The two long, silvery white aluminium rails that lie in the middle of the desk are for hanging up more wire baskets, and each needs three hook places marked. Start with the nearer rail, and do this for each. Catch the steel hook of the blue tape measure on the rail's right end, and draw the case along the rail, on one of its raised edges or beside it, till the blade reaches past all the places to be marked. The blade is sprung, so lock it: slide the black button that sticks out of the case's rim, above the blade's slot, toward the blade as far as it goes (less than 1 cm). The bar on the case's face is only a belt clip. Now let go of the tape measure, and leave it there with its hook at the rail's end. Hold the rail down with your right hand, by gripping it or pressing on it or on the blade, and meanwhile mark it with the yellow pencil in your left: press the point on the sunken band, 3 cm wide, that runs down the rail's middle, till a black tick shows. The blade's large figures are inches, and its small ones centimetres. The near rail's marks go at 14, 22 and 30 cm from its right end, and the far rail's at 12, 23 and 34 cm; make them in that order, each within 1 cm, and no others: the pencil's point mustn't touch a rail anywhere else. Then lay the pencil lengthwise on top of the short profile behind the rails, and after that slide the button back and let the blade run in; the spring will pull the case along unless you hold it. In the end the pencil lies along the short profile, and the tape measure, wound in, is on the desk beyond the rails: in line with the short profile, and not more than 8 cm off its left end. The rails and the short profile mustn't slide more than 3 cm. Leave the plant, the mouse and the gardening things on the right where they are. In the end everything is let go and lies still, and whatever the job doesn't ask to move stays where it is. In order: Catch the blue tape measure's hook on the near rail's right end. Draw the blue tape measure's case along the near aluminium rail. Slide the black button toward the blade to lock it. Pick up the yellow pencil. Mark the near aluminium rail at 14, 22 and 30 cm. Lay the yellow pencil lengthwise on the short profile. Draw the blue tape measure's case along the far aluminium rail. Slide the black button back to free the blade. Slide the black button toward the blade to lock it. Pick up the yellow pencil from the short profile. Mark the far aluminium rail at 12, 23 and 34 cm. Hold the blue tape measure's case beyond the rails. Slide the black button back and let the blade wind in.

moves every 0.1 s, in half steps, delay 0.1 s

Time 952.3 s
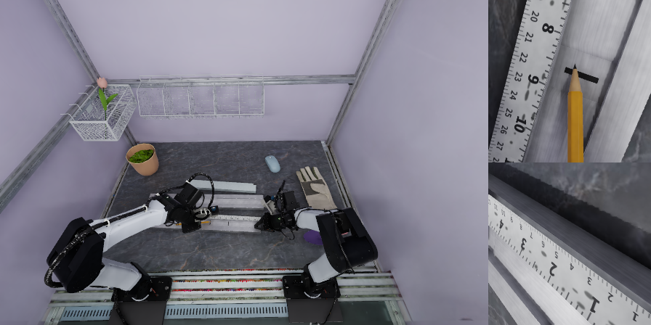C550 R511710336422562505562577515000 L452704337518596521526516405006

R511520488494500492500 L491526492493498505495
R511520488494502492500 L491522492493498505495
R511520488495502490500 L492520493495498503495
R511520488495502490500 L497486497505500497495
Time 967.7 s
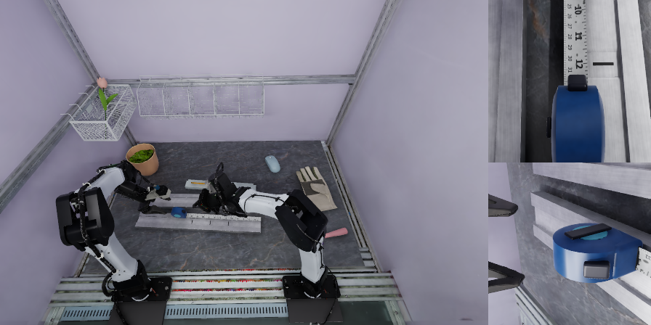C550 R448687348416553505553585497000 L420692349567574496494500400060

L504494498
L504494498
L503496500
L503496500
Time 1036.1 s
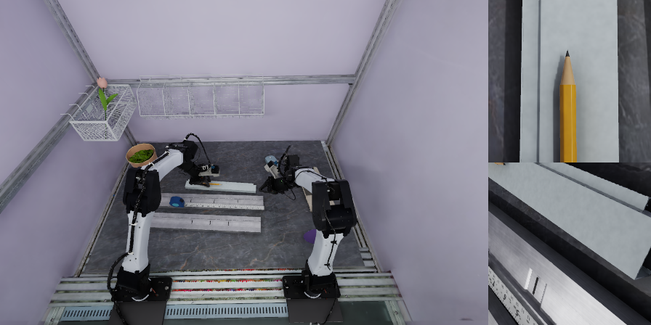C550 R517698374424563512564572526000 L457710389549587497493501400025

R440478490492504503500 L496430505515500495500
R421468487490504505500 L490408502518500492500
R417464488490506505500 L486386501522500490500
R439472497492508503500 L489390504522500490500
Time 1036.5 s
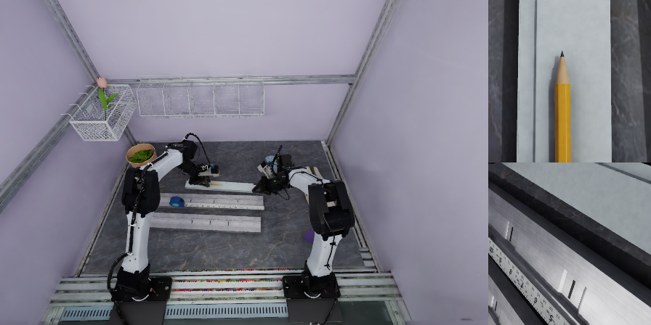C550 R505694370422562507561575523000 L457706389549587500493504400025

R442472502492512503500 L471404488516500488535
R438472504493512502500 L449422471508500485535
R425468500493512502500 L434432457502500483518
R435470504496510502500 L447434466503502484500
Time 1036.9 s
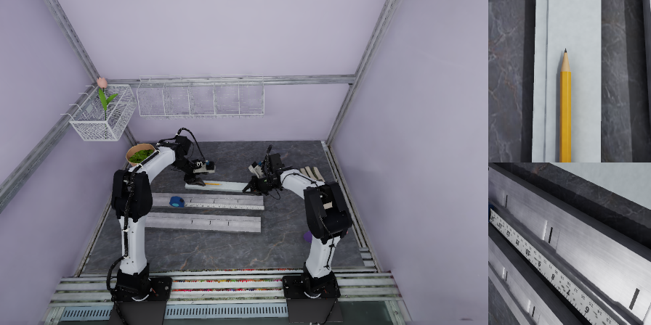C550 R495691367420560504560578518000 L450698387552585504496507400060

R435470507495512503500 L451430459503504481500
R434472508495514503500 L452430452503506479500
R424470508495514503500 L441430440501504477500
R431476506496512502500 L449434452502504480500
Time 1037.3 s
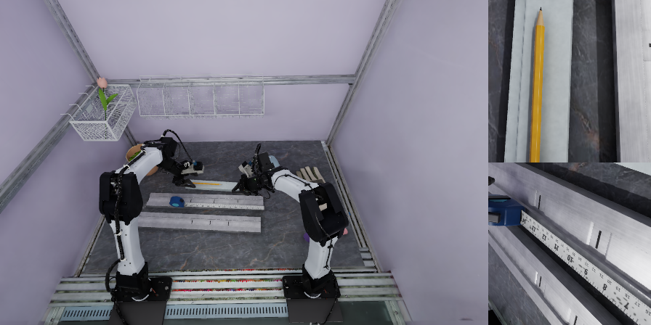C550 R483687365419558502558580514000 L441694381557582502497504400060

R431482509495512503500 L449438449502504480500
R430488510492514503500 L450444445503504479500
R418492508490514502500 L442448436501504477500
R430502507492512501500 L450446445502504480500
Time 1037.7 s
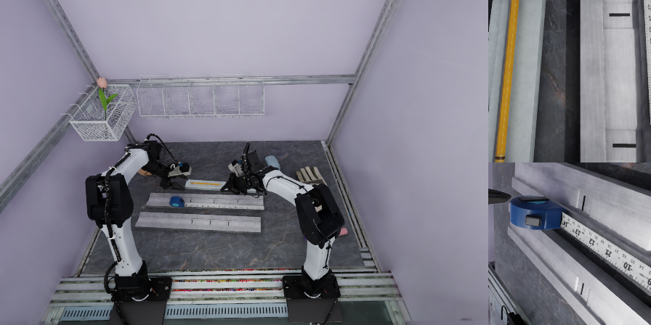C550 R472681363417556501555583511000 L430691375562579500499501400060

R428506509492512501500 L454450449504504480500
R427508510489514501500 L455458445503506479500
R416508511490514502500 L451462438501504477500
R425508509493512502500 L457460449503502481500
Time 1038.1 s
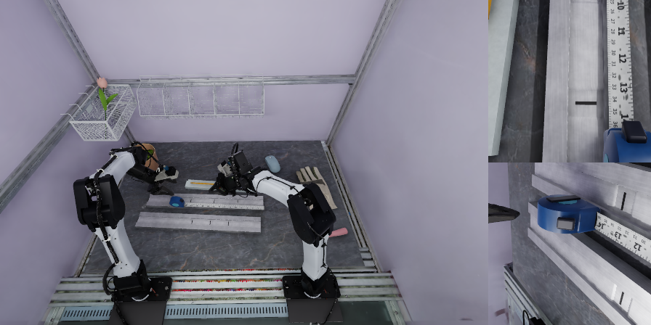C550 R460679360416554499554584505000 L420691369567574499499500400060

R434518511494512500500 L475468459503504484500
R443526519496514499500 L494474468505504486500
R446530522497514500500 L501480474503504487500
R452530519497512500500 L501482477502502489500
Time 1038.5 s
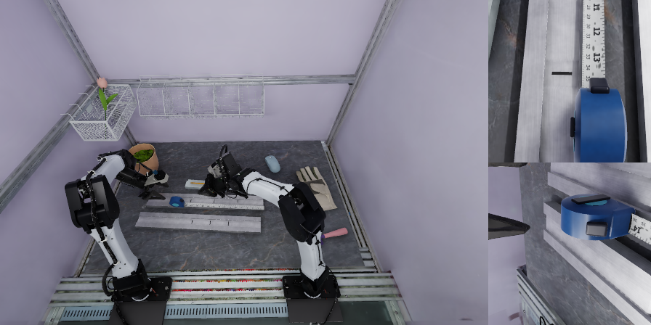C550 R452680359415553498553585502000 L416691365569572498499499400060

R460526518500510500500 L498480485504500490500
R465520522502510501500 L498480485504498490500
R473518522503510500500 L499480486504498490500
R474520520503508500500 L502480489504500490500
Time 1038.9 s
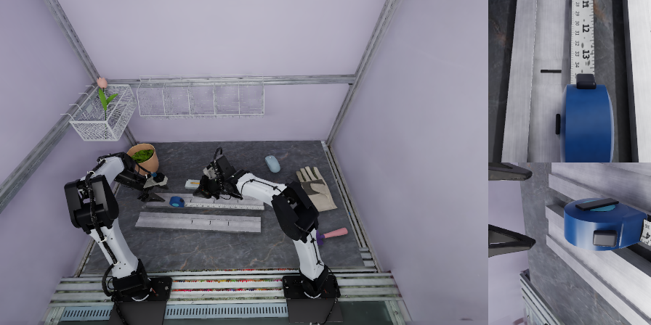C550 R447682359415553497553585500000 L415693363570571497498499400060

R476524519504508498500 L502478494505498491500
R474528520504508498500 L504480495504498493500
R474532517504508498500 L504482495504498493500
R477528517503508500500 L503482497504498493500
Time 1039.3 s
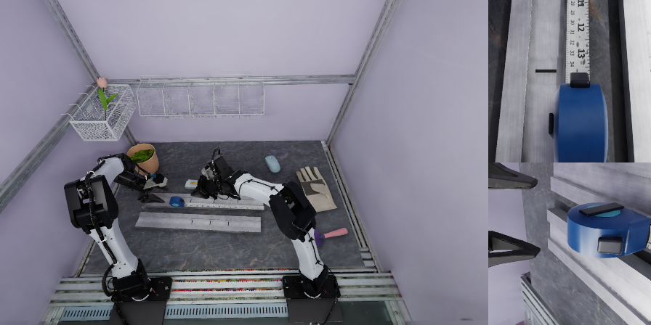C550 R445683359415553498553585499000 L415693363570571497497499400060

R481524518503508500500 L503480497504498493500
R486518519503508500500 L503480497504498493500
R487516521506508500500 L504480495504498493500
R488516519506508500500 L504480495504498493500
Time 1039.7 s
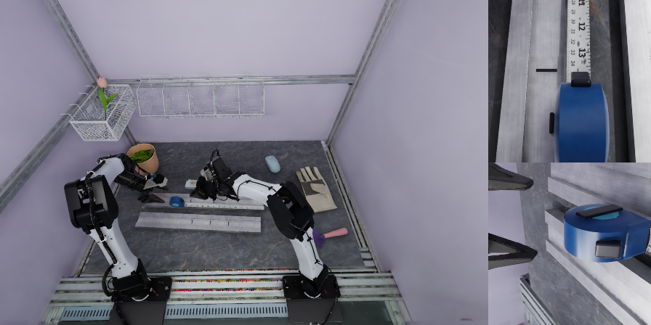C550 R444684359415553498553585499000 L415693363570571497497499400060

R488518519504508498500 L501480496502498494500
R490516515503506500500 L501480496
R492510509 L501482496
R496502505 L503484497
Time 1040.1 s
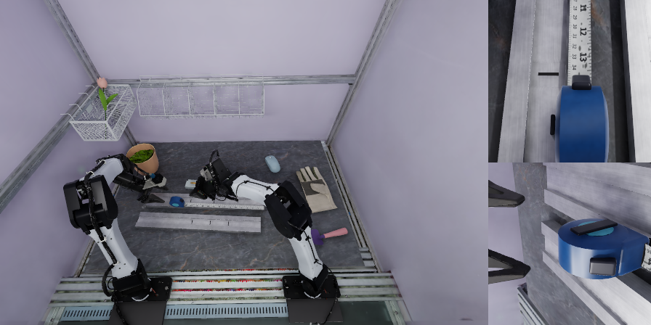C550 R442686361415553501553585499000 L415692362572569499498500400060

L503490497
L500494500
hold
hold
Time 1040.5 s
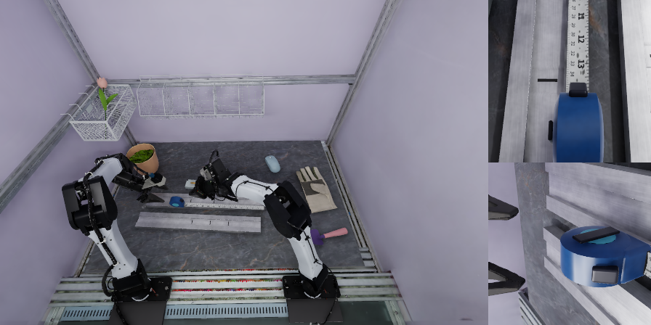C550 R442686362415553502553585499000 L415691362573569499498500400060

hold
hold
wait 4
L504512501
L510526501
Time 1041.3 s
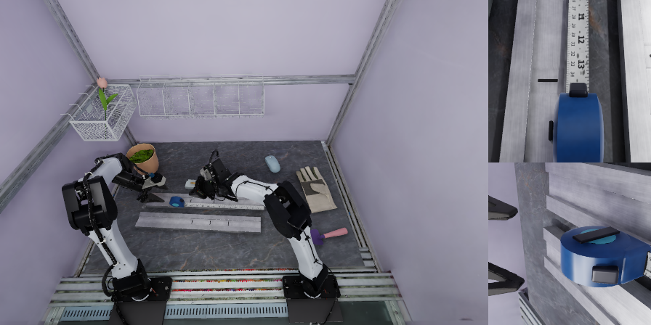C550 R442686362415553502553585499000 L415691362573569499498501400060

L523552499500502500500
L532576497
L531568501498504499500
L529564507
